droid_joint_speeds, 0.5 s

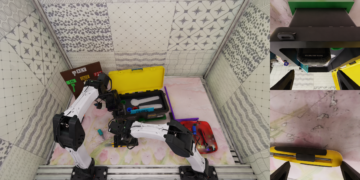R joints 69 123 93 -53 -2 62, 152 108 32, 0 14 -99, 11 -98 -14, 92. L joints -13 102 92 -67 28 -114, 351 144 178, 9 -52 -85, 99 14 2, 77. Camera -107 29 895, 62 2 -78, 0 -100 -2

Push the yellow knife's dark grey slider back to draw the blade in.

[0.00, 0.00, 0.00, 0.00, 0.00, 0.00, 0.01, 0.00, 0.00, 0.00, 0.00, 0.00, 0.00, 0.16]
